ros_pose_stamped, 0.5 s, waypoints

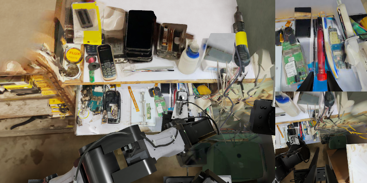R 181 -305 336, 41 -5 -91, -13 -99 0, 16. L 252 -163 19, 62 -6 -78, -11 -99 -1, 24. Camera 58 -25 877, 31 -1 -95, -2 -100 0
right_pose: {position: {x: 0.1815, y: -0.3052, z: 0.3358}, orientation: {x: 0.975, y: -0.065, z: 0.210, w: 0.012}}
right_gripper: {position: 0.0163}
left_pose: {position: {x: 0.2519, y: -0.1631, z: 0.0188}, orientation: {x: 0.942, y: -0.053, z: 0.332, w: 0.013}}
left_gripper: {position: 0.0244}

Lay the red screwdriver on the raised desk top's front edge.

right_pose: {position: {x: 0.1811, y: -0.3049, z: 0.3358}, orientation: {x: 0.976, y: -0.061, z: 0.211, w: 0.013}}
right_gripper: {position: 0.0160}
left_pose: {position: {x: 0.2519, y: -0.1631, z: 0.0188}, orientation: {x: 0.943, y: -0.053, z: 0.329, w: 0.014}}
left_gripper: {position: 0.0100}
